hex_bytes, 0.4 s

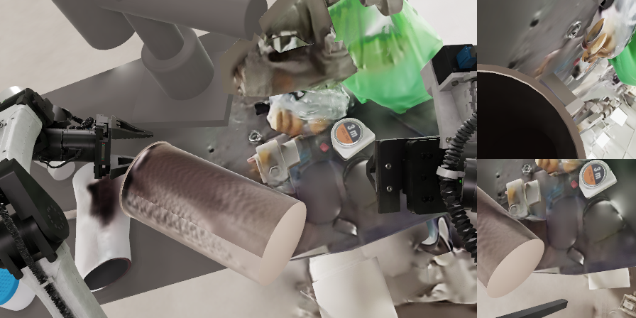R 34 520 250, -40 75 52, 91 39 14, 94. L -410 740 462, 85 52 10, 35 -69 64, 50. Camera 846, -26 84 47, 95 30 0

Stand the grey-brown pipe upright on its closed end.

80080080080080080000081E7FA8F38277CF7F778D
